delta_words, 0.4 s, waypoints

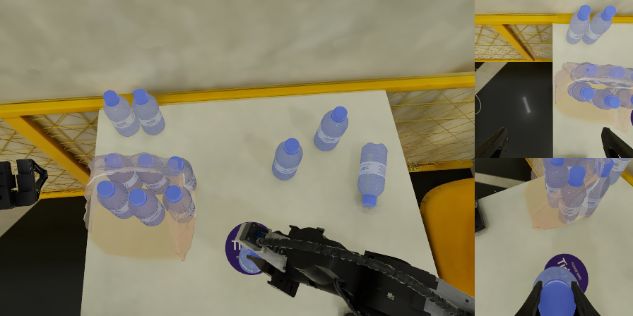R 35 644 91, -67 68 30, 41 0 91, 30. L -354 512 183, -2 88 48, 100 -2 7, 93. Camera 821, 0 92 39, 100 0 0

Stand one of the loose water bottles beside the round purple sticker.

R right 1 down 27 near 2 tipnear 1 tipright 2 close 30 L right 0
